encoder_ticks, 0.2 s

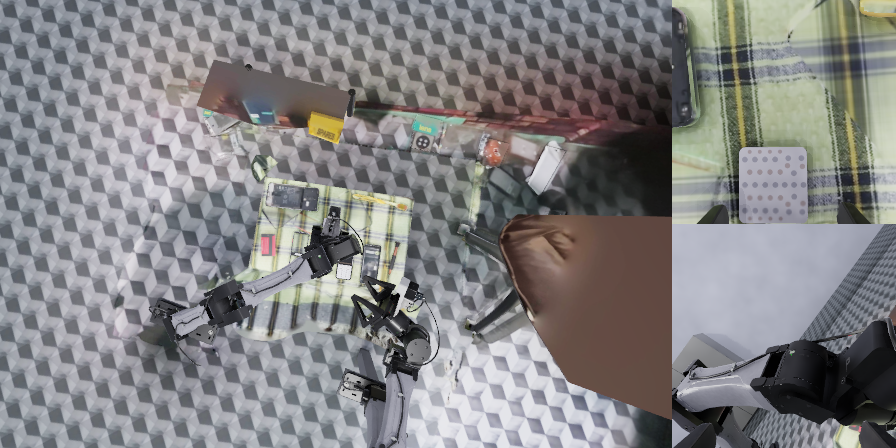R joints 2 71 33 46 -65 59, 306 -143 289, 39 92 7, 57 -19 -80, 80. L joints -45 137 111 -47 -22 -51, 422 -11 31, 46 9 -88, 16 -99 -2, 60. Camera 380 -46 1331, 5 2 -100, 35 -94 0
2067,2861,2425,2574,1308,2723,80,1541,3606,3315,1510,1794,1473,60

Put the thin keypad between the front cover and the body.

2067,2861,2425,2572,1308,2723,80,1553,3611,3296,1537,1802,1483,60
